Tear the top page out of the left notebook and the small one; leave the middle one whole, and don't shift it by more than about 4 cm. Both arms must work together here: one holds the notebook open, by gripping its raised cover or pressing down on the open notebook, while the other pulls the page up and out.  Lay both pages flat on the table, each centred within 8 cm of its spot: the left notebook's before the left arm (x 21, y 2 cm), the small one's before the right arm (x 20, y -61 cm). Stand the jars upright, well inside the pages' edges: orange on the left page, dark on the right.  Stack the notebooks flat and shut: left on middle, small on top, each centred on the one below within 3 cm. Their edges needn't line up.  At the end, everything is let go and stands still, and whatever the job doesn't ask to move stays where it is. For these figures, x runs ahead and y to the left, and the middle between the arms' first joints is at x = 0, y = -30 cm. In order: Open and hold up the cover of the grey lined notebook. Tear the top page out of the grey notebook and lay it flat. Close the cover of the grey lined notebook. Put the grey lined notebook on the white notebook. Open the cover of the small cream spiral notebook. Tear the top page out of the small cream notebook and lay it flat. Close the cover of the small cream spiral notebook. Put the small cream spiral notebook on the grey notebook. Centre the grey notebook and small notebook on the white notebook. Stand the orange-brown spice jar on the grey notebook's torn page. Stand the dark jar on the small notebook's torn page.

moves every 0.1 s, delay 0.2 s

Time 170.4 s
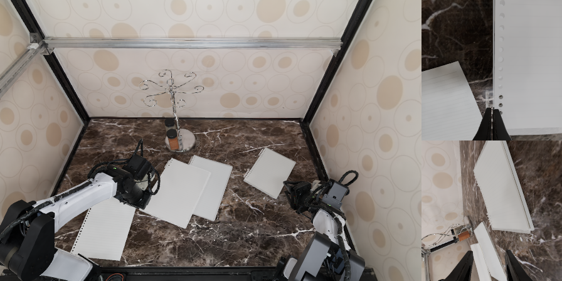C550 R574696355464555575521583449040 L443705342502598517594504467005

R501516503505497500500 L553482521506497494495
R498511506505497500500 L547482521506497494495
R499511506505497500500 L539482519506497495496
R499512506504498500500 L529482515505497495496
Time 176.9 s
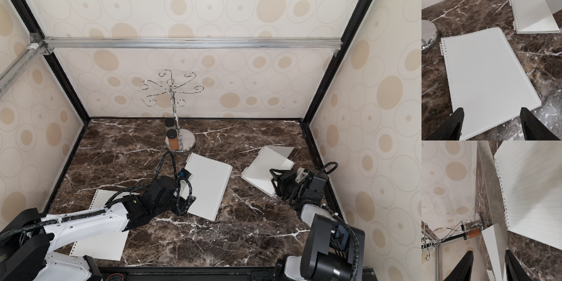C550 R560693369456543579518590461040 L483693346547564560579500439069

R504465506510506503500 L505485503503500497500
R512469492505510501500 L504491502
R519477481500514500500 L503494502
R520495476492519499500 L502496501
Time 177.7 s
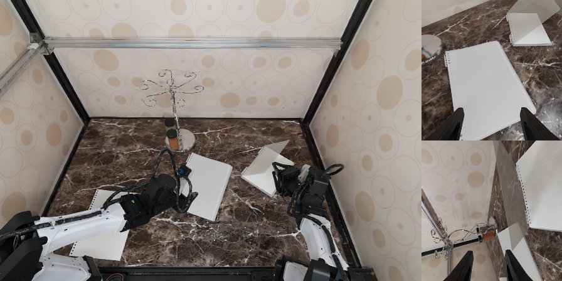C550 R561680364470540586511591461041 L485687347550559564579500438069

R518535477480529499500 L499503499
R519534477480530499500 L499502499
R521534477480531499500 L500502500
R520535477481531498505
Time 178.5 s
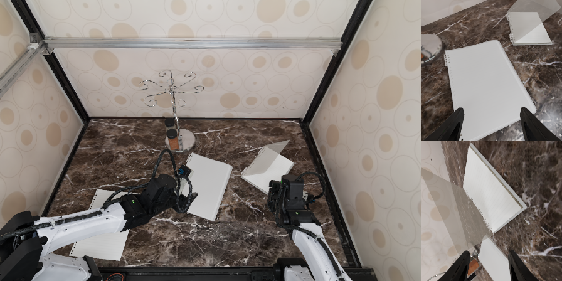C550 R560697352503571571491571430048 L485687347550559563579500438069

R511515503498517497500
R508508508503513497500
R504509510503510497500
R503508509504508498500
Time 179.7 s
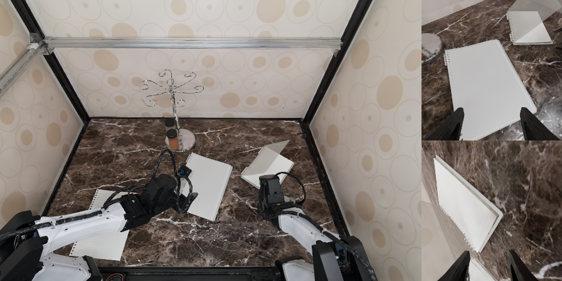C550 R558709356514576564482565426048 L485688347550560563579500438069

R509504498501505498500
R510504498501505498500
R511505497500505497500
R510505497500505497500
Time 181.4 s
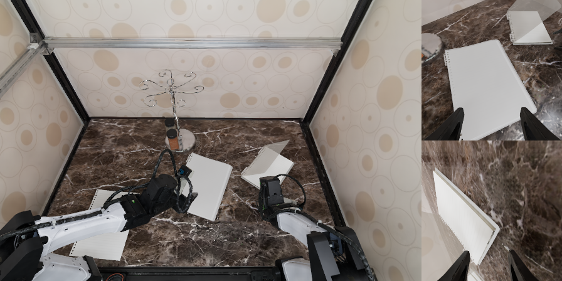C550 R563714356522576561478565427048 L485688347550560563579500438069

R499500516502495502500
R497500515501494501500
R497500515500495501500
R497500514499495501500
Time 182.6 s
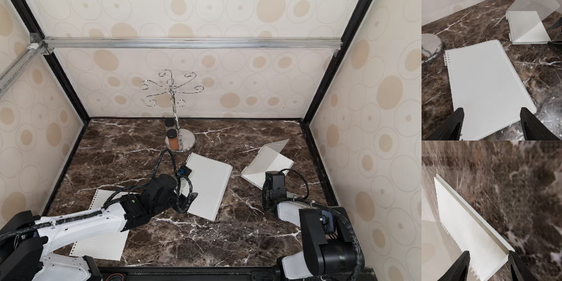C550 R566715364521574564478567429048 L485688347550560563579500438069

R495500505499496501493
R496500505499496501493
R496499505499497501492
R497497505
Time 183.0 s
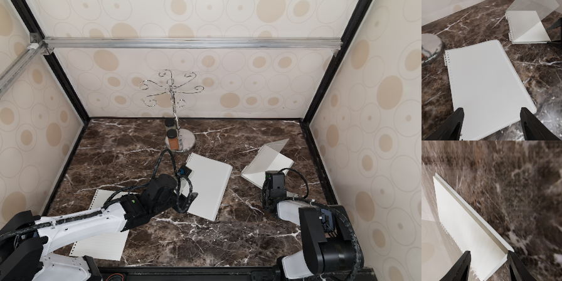C550 R566716365520575563479566428042 L485688347550560563579500438069

R498497505500498501493
R499496505501499500495
R499496505501499500493
R499495506
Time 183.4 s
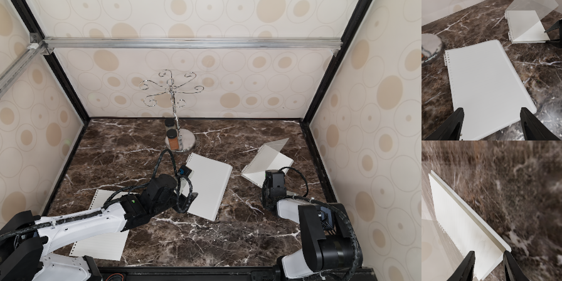C550 R566716365519576562479565427033 L485688347550560563579500438069

R499495506501499500493
R499494506
R500495506501499500493
R500495506
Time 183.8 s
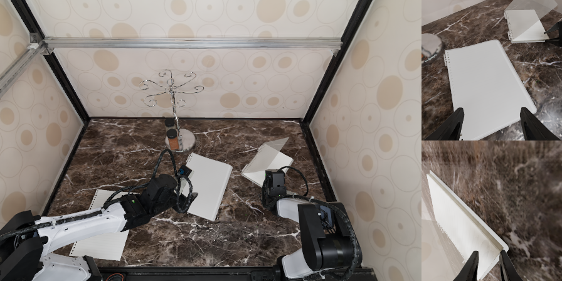C550 R566716366519576562480565427025 L485688347550560563579500438069

R500495506
R499495505
R499495504
R499495504
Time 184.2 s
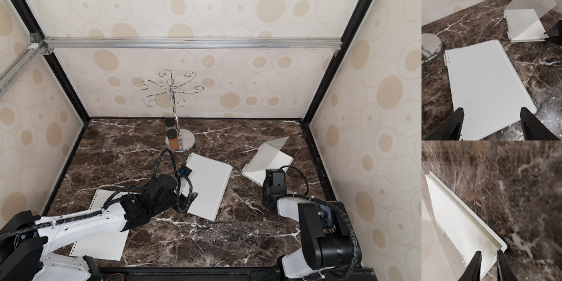C550 R566716366519576562480565427021 L485688347550560563579500438069

R499495504
R499495504
R499497502
hold
hold
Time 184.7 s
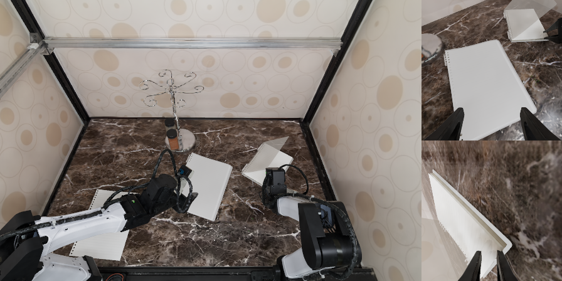C550 R566715367518575563480566427021 L485688347550560563579500438069

hold
R499497497
R499493495
R500494493
R501495492
R502500490
R502504487
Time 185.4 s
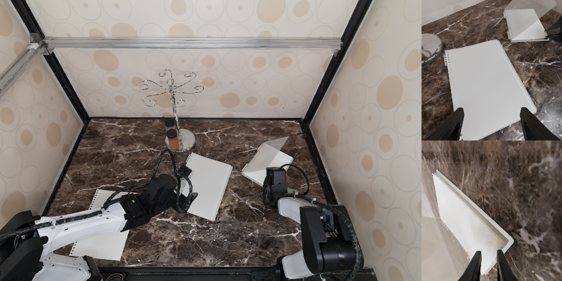C550 R566712367518575564480567428021 L485688347550560563579500438069

R503507489498500500517
R504507493499500500517
R504507497499500500522
R504507498499500500513
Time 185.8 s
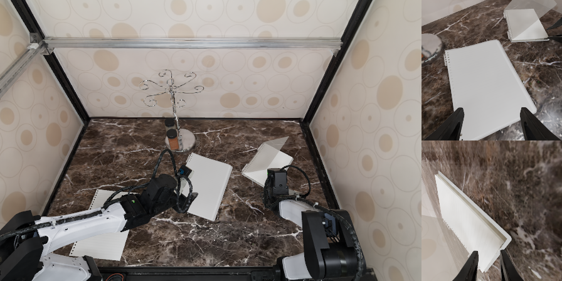C550 R566712365518575564480566428037 L485688347550560563579500438069

R503507501499500500507
R502506502
R502505505
R502501507
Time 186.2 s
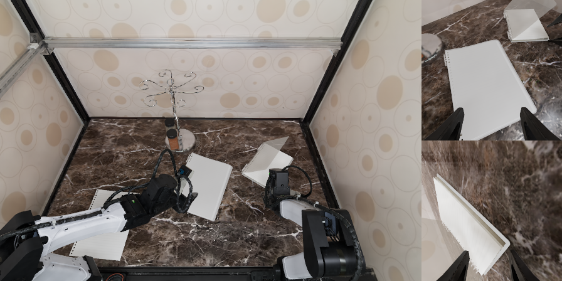C550 R568714365518576563480565427049 L485688347550560563579500438069

R502499510
R502498511
R501499509
R501499506
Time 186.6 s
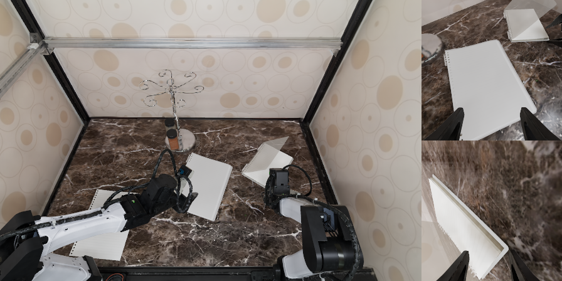C550 R568715366518576562480565426049 L485688347550560563579500438069

R500499504
R501499504
R500499504
R501499504
R500499503
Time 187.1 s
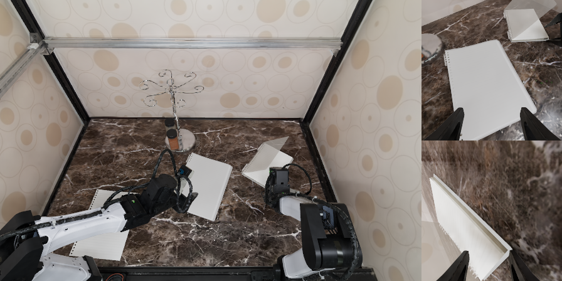C550 R568715367518576562480565426049 L485688347550560563579500438069

R500499503
R500499502
hold
hold
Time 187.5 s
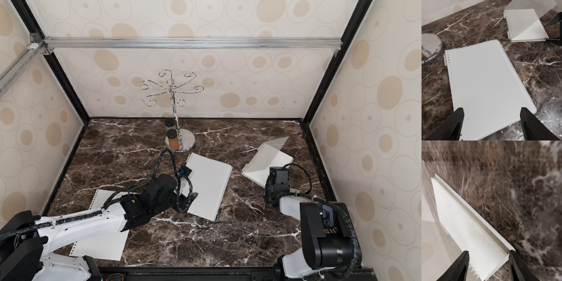C550 R568714368518576563480566427049 L485688347550560563579500438069

hold
R500498495500494500500
R499496491500489500500
R500496488500482500500
R499498486500476500500
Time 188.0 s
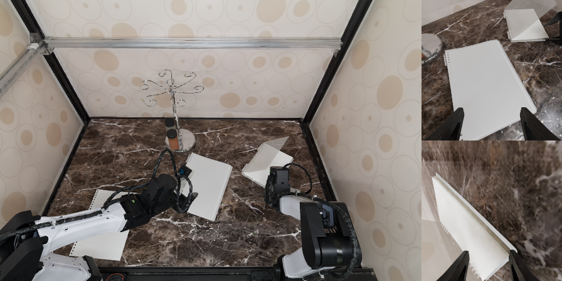C550 R569714368516575564482566427049 L485688347550560563579500438069

R498501488499471500500
R495503489498468500500
R492503492498466500500
R491503495499466500500
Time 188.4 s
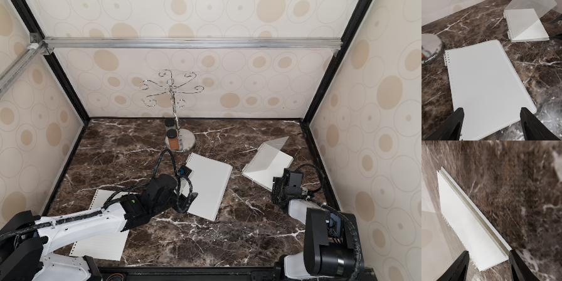C550 R573712366503574567496567426049 L485688347550560563579500438069

R491501500499465500500
R491502501499465501500
R491502502499465501500
R491503501499466502500
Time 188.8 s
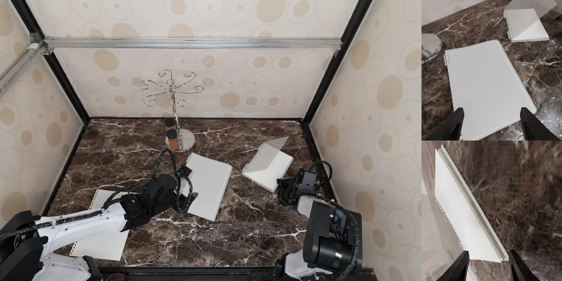C550 R574713367485575565518566427049 L485688347550560563579500438069

R490504501499467502500
R489504500498471503500
R487504498498475503500
R485504496498482504500
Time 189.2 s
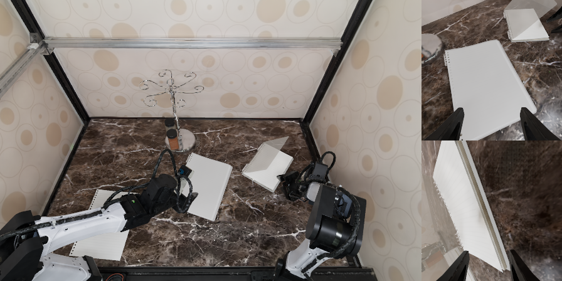C550 R576713371469575558539566436049 L485688347550560563579500438069

R485504495498487504500
R486503495498492504500
R487502497498495504500
R488501499498496504500
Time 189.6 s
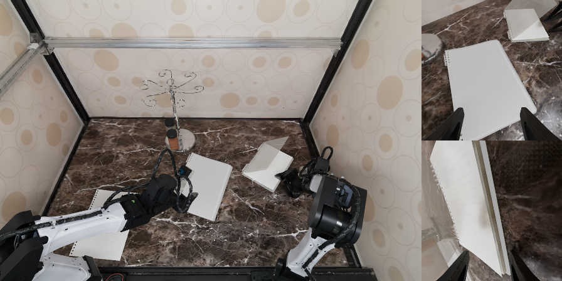C550 R575714372461575553547566441049 L485688347550560563579500438069

R487501500498497504500
R487501499498497504500
R488501497498498504500
R490501497498498504500
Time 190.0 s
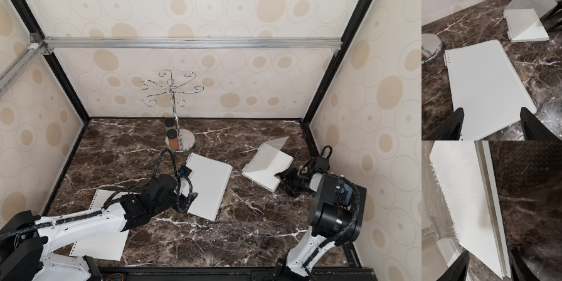C550 R574714373461575553548566442049 L485688347550560563579500438069

R491501496498498504500
R491501496498498504500
R491500497498498504500
R491501497498499504500
R493501497498499503500
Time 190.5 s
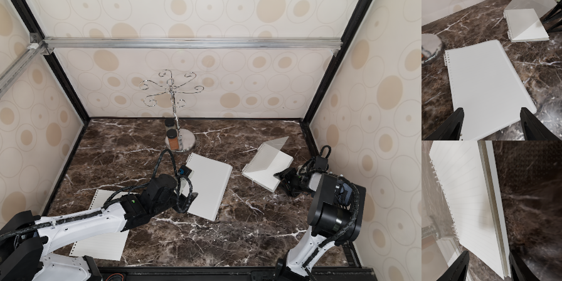C550 R574714373459575552548566442049 L485688347550560563579500438069

R496501498
R498501498
hold
hold
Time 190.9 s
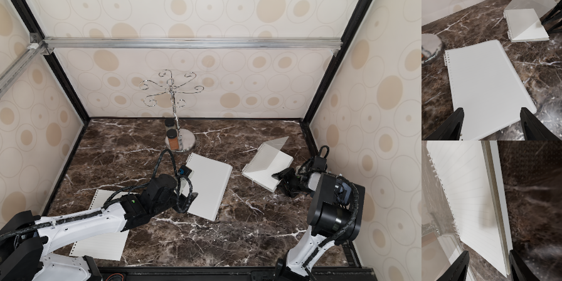C550 R572714372457575551547567442049 L485688347550560563579500438069

hold
hold
R500499501 L514502504501500499505
R500499502 L528504509503499498505
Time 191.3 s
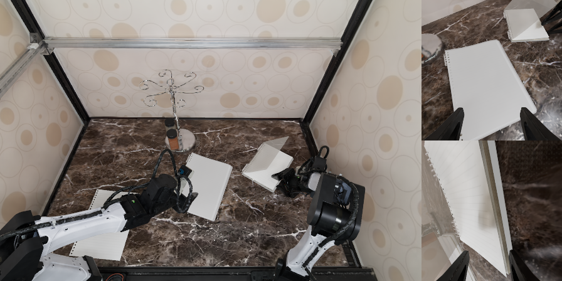C550 R572714372457575551546567441049 L485688347550560563579500438069

R499500502 L540504513504499497500
R499500502 L543502516505497496505
R500500502 L541497519506495495505
R500500503 L541495520506495495500
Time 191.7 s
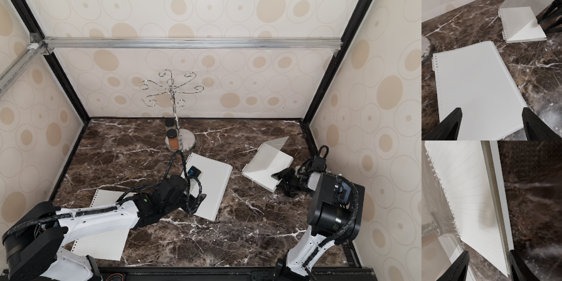C550 R571714372456575550546567441049 L495692349551560562577500436076

R501500503 L540497519506495495505
R501500503 L540499519506495495505
R502500502 L539501518505494496500
R502500502501500499496 L539502517505494496506
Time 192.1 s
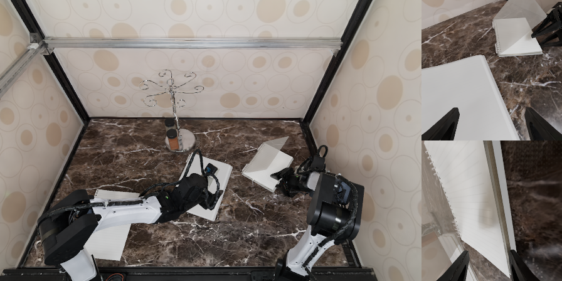C550 R571714373456575550546567441049 L510693354552554566578500438083

R501500502 L539502517505495496505
R501500503 L538503517505495497500
R501500503501500499494 L538505518505495497500
R501500503501501499494 L538506517504495498500
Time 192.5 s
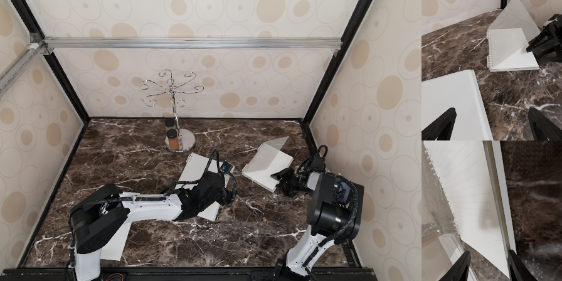C550 R571714373456575550546567441046 L524694360553550569579500439088

R501499503 L533507515504495498500
R502499503501500498495 L526509515503496499506
R502499503501500498495 L518512514502496500506
R502499503 L513513514501496501500
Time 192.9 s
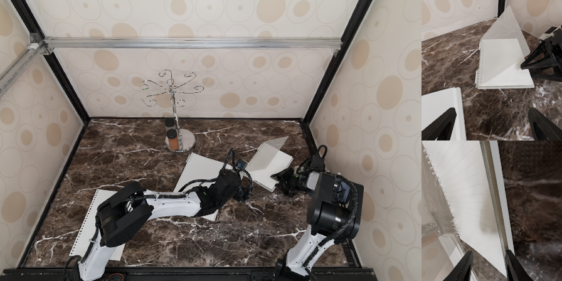C550 R570714373456575550545567441039 L537696365553545571580499440090

R501499502 L508512511501496501500
R501499502501500499495 L504511510501497501500
R501500501501500499495 L501511510500497502500
L501511510500497502500
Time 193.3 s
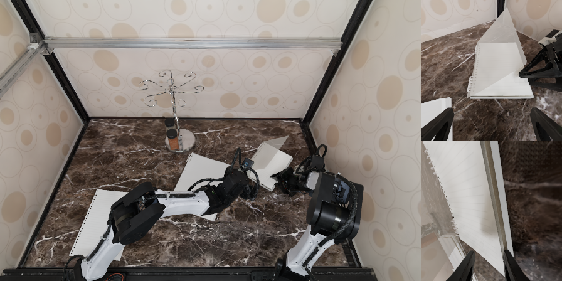C550 R571714373457575550546566441034 L541698368553544572581499441093

L502511509
L500511507500498502500
R499501499499500500495 L499512507500498503500
R499501499499500500495 L499511509499498503500
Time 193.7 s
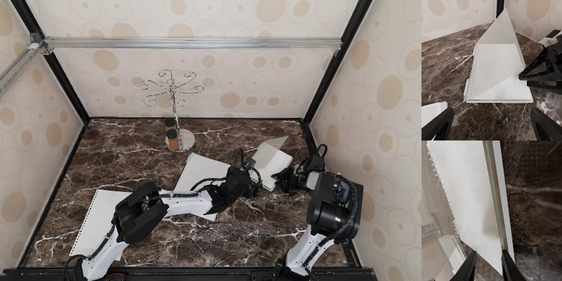C550 R571714374457574551547567442032 L544699369554543573581499441093

L500510510499498502500
R499500499499500501495 L497510508499498503500
R499500500499500501495 L495511506499498503500
L494512504499498504500
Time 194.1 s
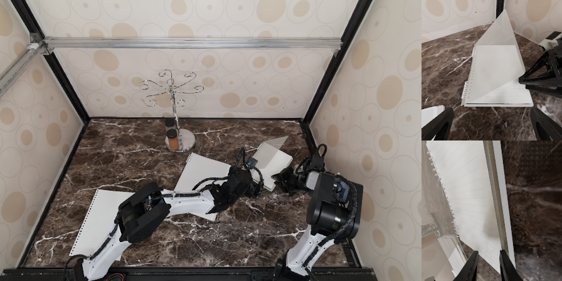C550 R571714374457575551547567442025 L545699370554542573581498441093

L495512504499498503500
L495512504499498503500
R499501498 L495510504499498503500
L496506503
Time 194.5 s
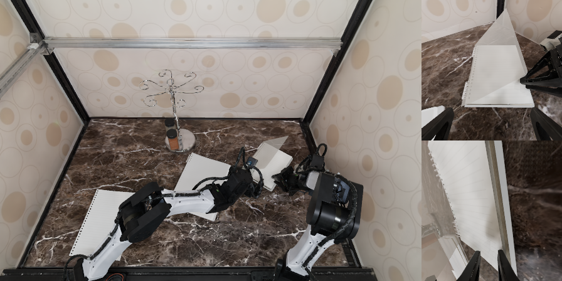C550 R571714374457575551547567442023 L545700371553543573581499442093

L497501503
L499498502
L500498501
hold
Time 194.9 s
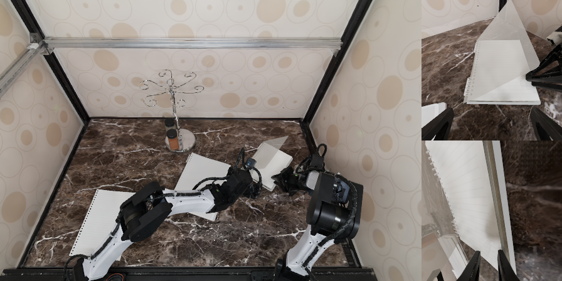C550 R571714374457575551547566441023 L544702371551545573582500443093

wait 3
R501498499
R502495498
R503494497
R503493497
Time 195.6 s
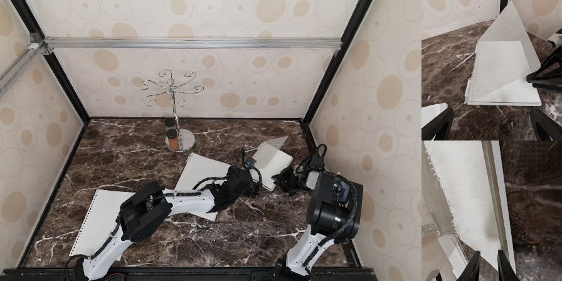C550 R570714374457575550546566441023 L544702372551545574582500443093

R502493498
R502493499
R503493500503500499514
R503494501503500499514
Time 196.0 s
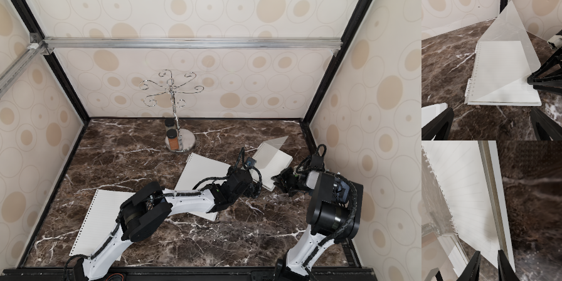C550 R570714373456576549546565440023 L544702372551545574582500443093

R502495502503500498508
R500497503503499498500
R499499504503499498500
R499500505503500498500
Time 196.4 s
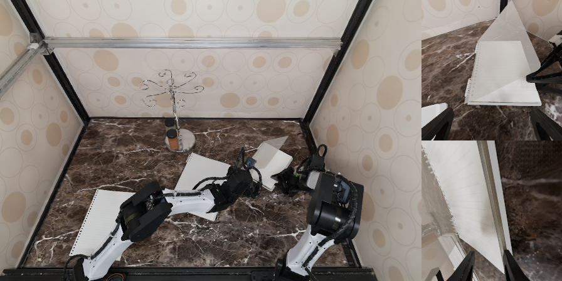C550 R570714373456575549546566440036 L544702372551545574582500443093

R499501505
R499502504
R498503503
R497504501
R497505501
